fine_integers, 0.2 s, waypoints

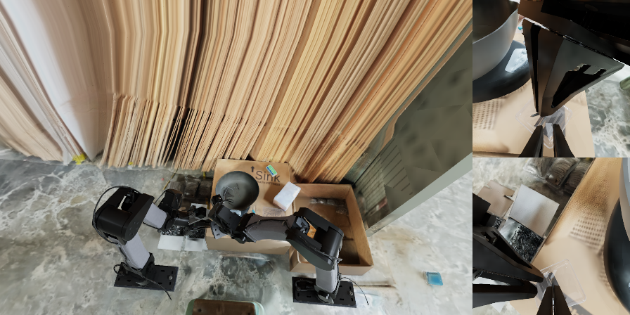R 209 82 217, 38 44 -82, 53 -82 -19, 3. L 206 113 208, 7 -89 -46, -100 -8 -1, 12. Camera -147 -9 1189, 57 4 -82, 8 -100 1
20901,8226,21684,-26187,-6862,-7081,270,20601,11333,20804,16180,-15078,9955,1176

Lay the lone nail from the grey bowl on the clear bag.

20899,8217,21557,-26193,-6864,-7076,941,20629,11310,20821,16176,-15081,9950,1177
